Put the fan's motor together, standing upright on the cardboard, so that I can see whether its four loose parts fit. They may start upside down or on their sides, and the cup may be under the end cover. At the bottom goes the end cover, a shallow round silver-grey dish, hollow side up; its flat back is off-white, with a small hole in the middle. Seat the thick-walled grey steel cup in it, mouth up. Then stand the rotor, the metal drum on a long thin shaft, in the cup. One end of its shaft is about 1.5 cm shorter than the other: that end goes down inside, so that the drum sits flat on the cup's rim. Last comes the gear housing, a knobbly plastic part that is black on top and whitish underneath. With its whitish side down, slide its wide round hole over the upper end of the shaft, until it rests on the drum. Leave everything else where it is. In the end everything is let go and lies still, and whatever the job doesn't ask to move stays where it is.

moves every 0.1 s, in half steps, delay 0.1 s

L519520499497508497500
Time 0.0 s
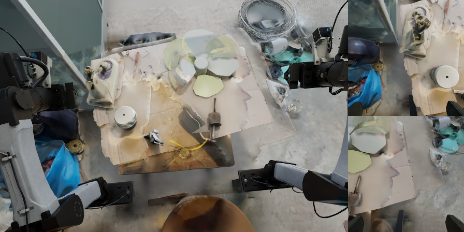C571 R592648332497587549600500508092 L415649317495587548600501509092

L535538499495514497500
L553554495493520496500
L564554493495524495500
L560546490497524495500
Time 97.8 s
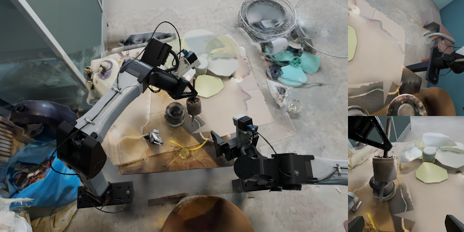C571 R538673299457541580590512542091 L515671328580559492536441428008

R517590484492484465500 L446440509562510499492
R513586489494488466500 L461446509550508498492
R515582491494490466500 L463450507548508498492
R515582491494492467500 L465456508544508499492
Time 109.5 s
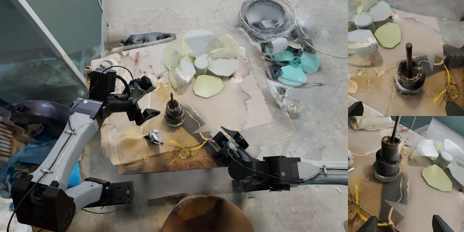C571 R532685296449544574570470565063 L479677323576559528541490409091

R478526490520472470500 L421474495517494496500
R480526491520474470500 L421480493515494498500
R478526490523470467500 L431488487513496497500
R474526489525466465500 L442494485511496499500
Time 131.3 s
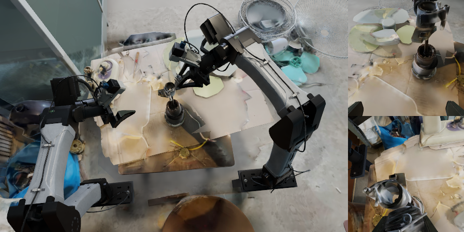C571 R502665335425563480500530596038 L460671322575552540548499412091

R504488501503500503490
R504488501
R504488501
R504490501
R504492501
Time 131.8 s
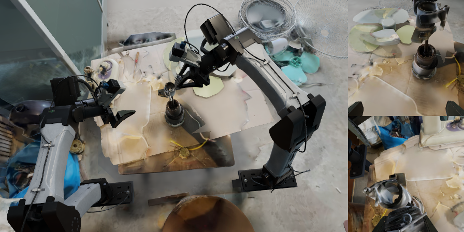C571 R502665335425563481500529596038 L460671322575552540548499412091

R504492501
R504492501
R504492501
R504492501
R504492501
R504494501
R504496501
hold
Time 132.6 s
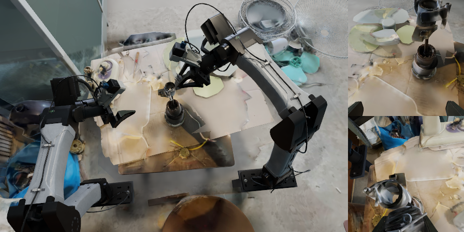C571 R502664335425563481500528596038 L460671322575552540548499412091

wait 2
R501502502
R503504503
R501508502
R502512500
R502512500
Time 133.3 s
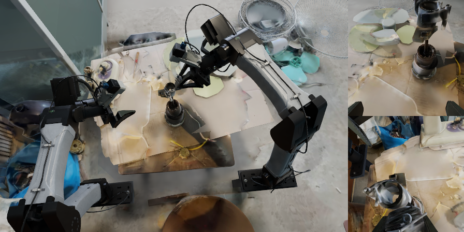C571 R502665334425563481499529596038 L460671322575552540548499412091

R502512499
R502512499
R502512499
R502510499
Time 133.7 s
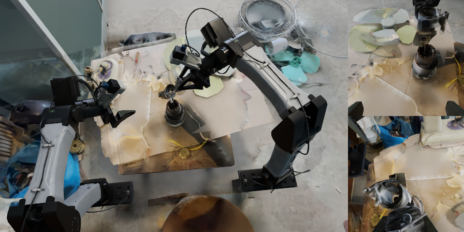C571 R502668334425563481499528596038 L460671322575552540548499412091

R502512500
R500514498
R500512498
R502512499
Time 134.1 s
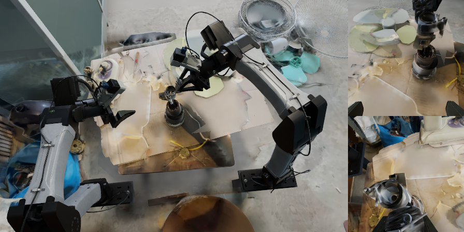C571 R502670334425563481499528596038 L460671322575552540548499412091

R500512498
R500512498
R500514498
R500514498
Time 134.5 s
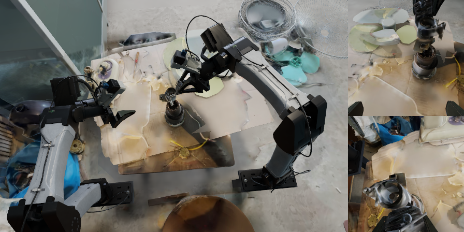C571 R503672334425563481499528596038 L460671322575552540548499412091

R500512498
R500512498
R501514496
R501512496
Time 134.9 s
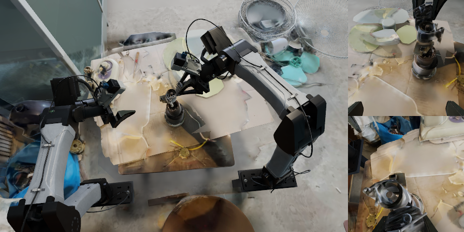C571 R503675333424563481499528596038 L460671322575552540548499412091

R503514497
R500514498
R500512498
R500514498
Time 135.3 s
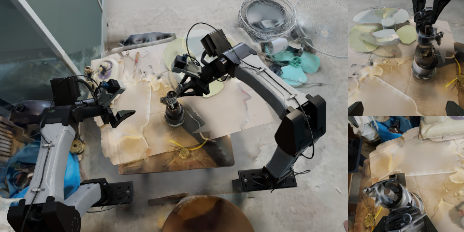C571 R503677333424563481499528596038 L460671322575552540548499412091

R500514498
R500512498
R500514498
R500514498
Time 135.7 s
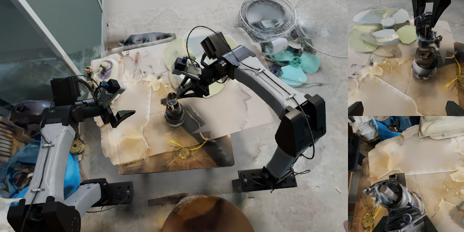C571 R503680333424563481499528596038 L460671322575552540548499412091

R502514499
R502514499497500497490
R502514499
R502514500
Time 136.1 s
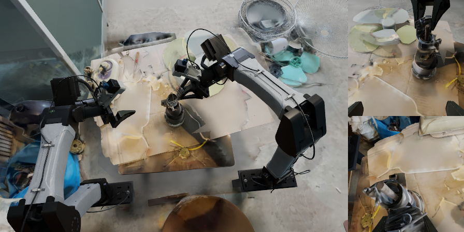C571 R503682332424563481499528596038 L460671322575552540548499412091

R502520499497502495490
R502524500495502495490
R506526500496502493490
R508532500494502490490
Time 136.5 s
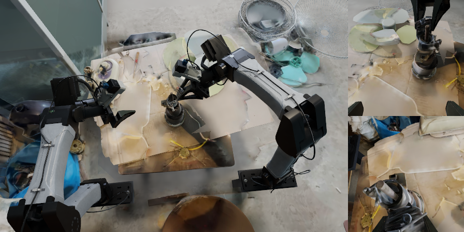C571 R504682332424563481499528596038 L460671322575552540548499412091

R508538500492502490490
R508540500491502487490
R500500500500500500490
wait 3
R502502500500500500519
R502502500500500500519
R500502500500500500516
hold
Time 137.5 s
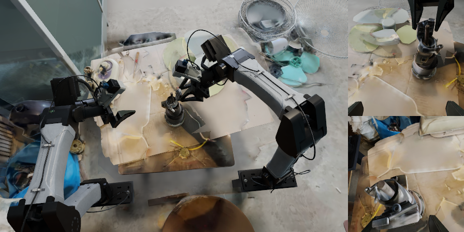C571 R504682332424562481499528596055 L460671322575552540548499412091

hold
hold
R514492503
R527480507
R545464511
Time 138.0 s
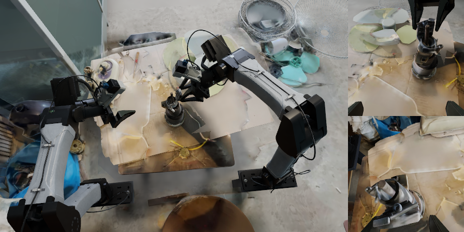C571 R504682331425563480499529596055 L460671322575552540548499412091

R554444524
R554430532511498505516
R552426530513496507516
R541440527515496508515
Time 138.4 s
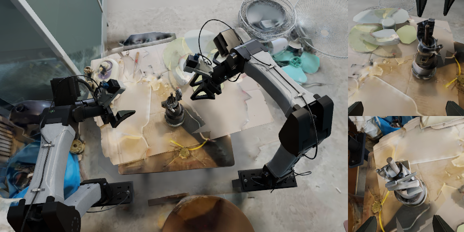C571 R514676332426564478501534594067 L460671322575552540548499412091

R532456522513496507508
R517472515509496504500
R507480512507496504500
R501488511506498501500
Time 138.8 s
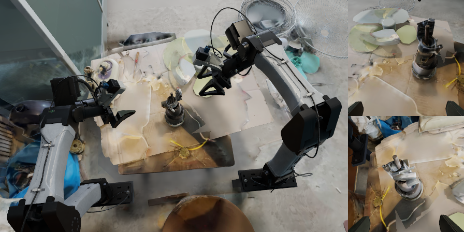C571 R519670334425563480500530595078 L460671322575552540548499412091

R500492510
R500492510
R502494509
R501492511
R502494509
R501494511
R501494511
R502494509
R502494509
R501494511
R502494509
R502494509
R501494511
R502494509
R501494511
R501494511
R501494511
R501494511
R501494511
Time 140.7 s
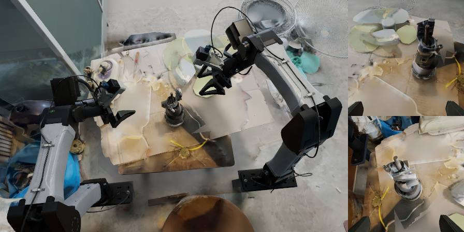C571 R519669334424562480499529596078 L460671322575552540548499412091

R500498508
R500504506
R501508504
R501508504
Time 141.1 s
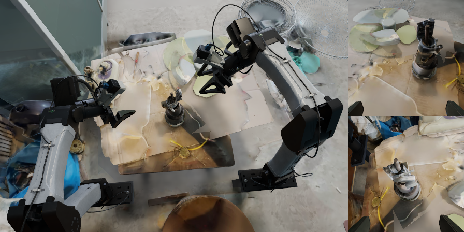C571 R519668335424562481499528596078 L460671322575552540548499412091

R501508504
R499508504
R499508504
R499508504
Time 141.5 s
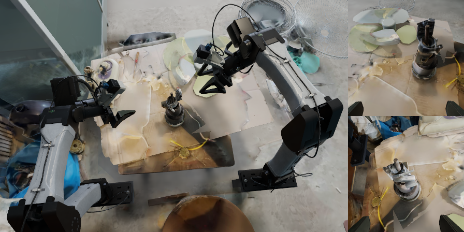C571 R519668335424562481499528596078 L460671322575552540548499412091

R499508504
R499508504
R499510504
R499510504
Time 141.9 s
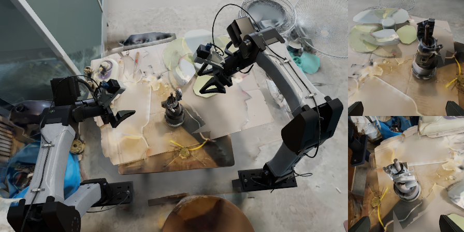C571 R519668335424562481499527596078 L460671322575552540548499412091

R500508502
R500508502
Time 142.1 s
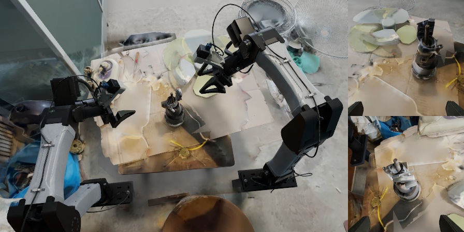C571 R519668335424562481499528596078 L460671322575552540548499412091

done
